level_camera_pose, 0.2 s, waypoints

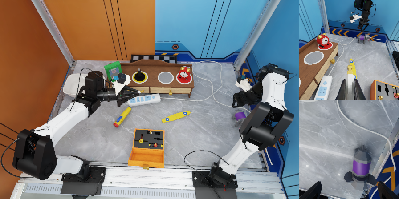R 445 754 445, -8 99 6, 98 7 19, 84. L -70 644 446, 95 23 21, 22 -3 -97, 12. Camera 905, -1 84 54, 100 2 0
R611688361492599506598507519084 L483661361595523521522497403012

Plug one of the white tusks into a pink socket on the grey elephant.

R617691358498600499599502513083 L483661361595523521522497403000
